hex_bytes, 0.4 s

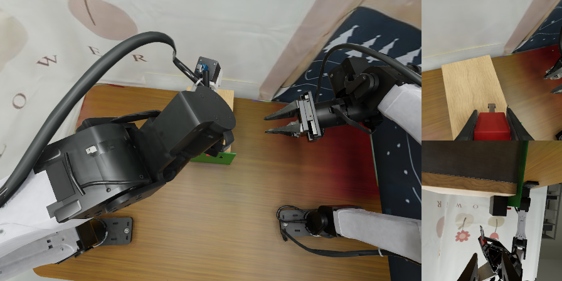R 145 410 156, -93 36 -8, 11 7 -99, 25. L 7 367 156, 36 70 62, 91 -14 -38, 30. Camera 609, 2 96 27, 100 -2 0

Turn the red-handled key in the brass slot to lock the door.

800800800800800800BB583471C98E5A599DA2BC93
